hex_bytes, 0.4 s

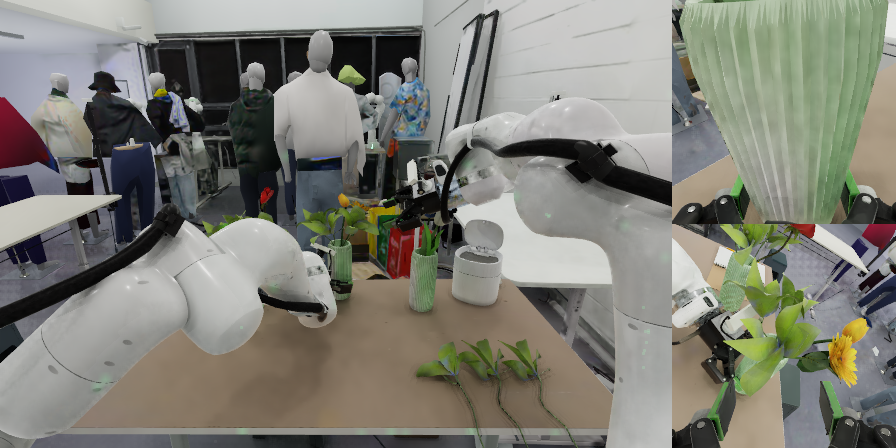R 132 320 982, -86 42 30, 8 -47 88, 75. L 9 560 1046, 58 35 74, 79 0 -61, 73. Camera 606, 0 33 94, 100 1 0

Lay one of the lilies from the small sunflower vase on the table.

7FF80882B8048117E21A98008008008008008009B9
